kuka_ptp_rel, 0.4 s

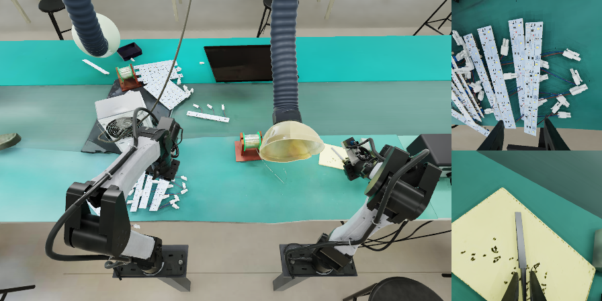R joints -39 103 43 7 -32 -56, 357 -433 22, 74 9 -67, 35 -90 27, 10. L joints -12 82 60 -64 -13 2, 254 246 106, 12 20 -97, -22 -95 -23, 37. Camera -146 25 842, 56 1 -83, 0 -100 -1

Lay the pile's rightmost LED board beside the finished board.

R: PTP_REL {A1 0.50, A2 -4.56, A3 2.72, A4 -5.55, A5 0.86, A6 0.73}
R: GRIP(17.6)
L: PTP_REL {A1 0.79, A2 1.50, A3 -6.39, A4 8.37, A5 0.21, A6 1.07}
L: GRIP(38.1)
